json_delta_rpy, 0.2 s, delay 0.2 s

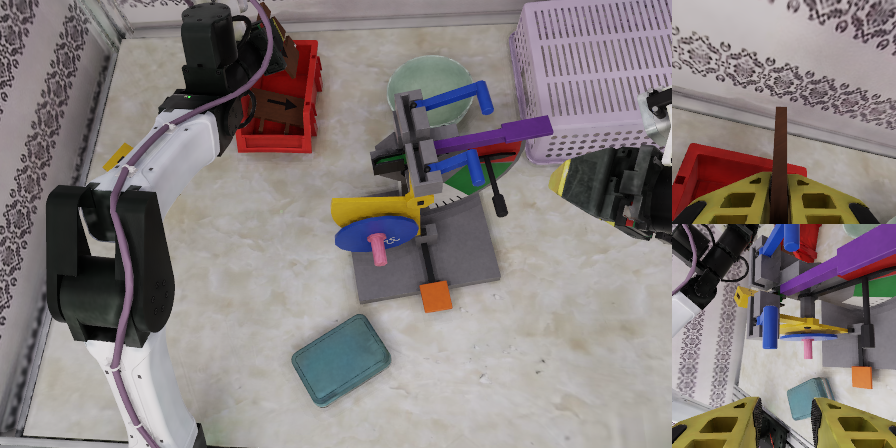R 278 -120 306, 40 76 -51, 13 -60 -79, 25. L 604 245 166, 90 -14 -42, 2 -93 36, 5. Camera -2 15 853, 40 14 -91, 6 -99 -13

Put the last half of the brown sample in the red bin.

{"right": {"grip": 0.28}, "left": {"position": {"x": -0.7, "y": -0.8, "z": -17.0}, "rotation": {"roll": -0.1, "pitch": 0.3, "yaw": -0.1}, "grip": 0.00}}
